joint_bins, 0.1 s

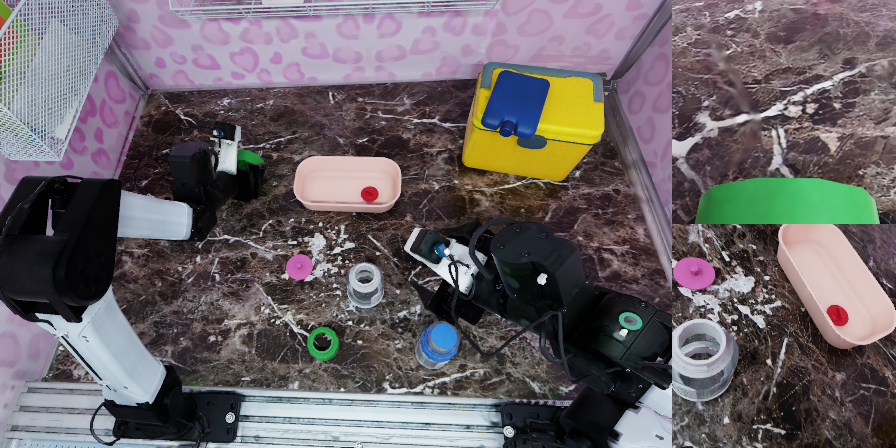R joints 45 50 32 -18 0 -22, 210 -97 171, 57 56 -60, 81 -51 29, 80. L joints -3 111 45 34 8 5, 471 252 47, 83 -18 -53, -21 -98 0, 68. Camera -4 -8 699, 46 9 -88, 4 -100 -8

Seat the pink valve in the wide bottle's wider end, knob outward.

128 128 128 128 128 128 221 131 119 133 101 129 136 74
